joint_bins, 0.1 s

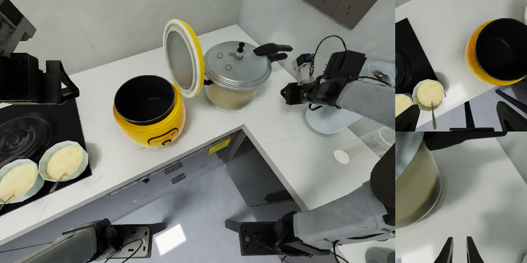R joints -20 103 66 -13 -20 -20, 453 -332 112, 68 12 -72, 15 -99 -2, 18. L joints 14 77 98 -84 6 11, 275 279 320, 47 1 -88, 2 -100 -1, 92. Camera 61 1 562, 46 -2 -89, -2 -100 1

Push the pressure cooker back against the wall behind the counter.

131 114 99 156 123 132 143 128 128 128 128 128 128 255
